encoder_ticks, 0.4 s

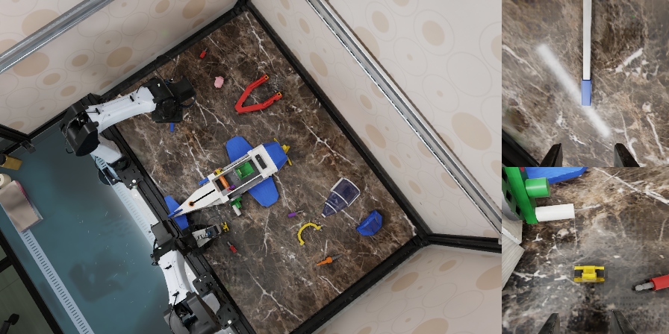R joints 88 88 42 -48 45 98, 128 -105 68, 69 -11 -72, -18 -98 -3, 38. L joints -2 90 65 -71 -3 -57, 242 310 107, -12 5 -99, 81 -57 -13, 38. Camera 262 -157 1346, 9 12 -99, 81 -59 0
3045,3049,2524,1503,2555,3167,38,2028,3073,2784,1242,2013,1397,38

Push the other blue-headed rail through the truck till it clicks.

3043,3051,2520,1500,2564,3166,39,2028,3073,2784,1242,2013,1397,36
